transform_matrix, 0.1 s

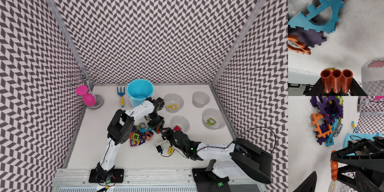R 232 -36 83, 65 59 -48, 35 33 88, 64. L 257 -20 70, -34 -31 -89, 68 -74 0, 43. Camera -103 74 892, 63 1 -78, 0 -100 -1
right matrix: -0.674 0.353 0.649 0.232 0.738 0.329 0.588 -0.036 -0.006 0.876 -0.483 0.083; gripper: 0.064
left matrix: 0.654 0.677 -0.339 0.257 0.601 -0.736 -0.310 -0.020 -0.459 -0.001 -0.888 0.070; gripper: 0.043

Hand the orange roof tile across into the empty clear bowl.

right matrix: -0.673 0.351 0.651 0.239 0.740 0.332 0.585 -0.031 -0.011 0.875 -0.483 0.073
left matrix: 0.652 0.677 -0.342 0.256 0.599 -0.736 -0.316 -0.021 -0.466 0.001 -0.885 0.073; gripper: 0.024
